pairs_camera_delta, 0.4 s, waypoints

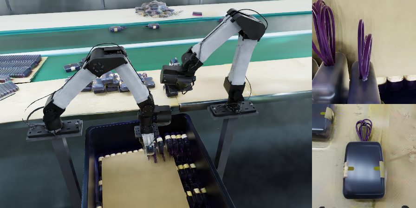R 87 -74 1165, -19 16 97, 96 -16 21, 75. L -45 182 1145, -4 75 66, -99 8 -14, 25. Camera 697, 0 -80 -60

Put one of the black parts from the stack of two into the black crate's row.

R: position x=+0 y=+0 z=+0 rotation rx=+0.0 ry=+0.0 rz=+0.1 grip=-1 | L: position x=-1 y=+7 z=+2 rotation rx=-2.0 ry=-0.1 rz=-0.6 grip=-11
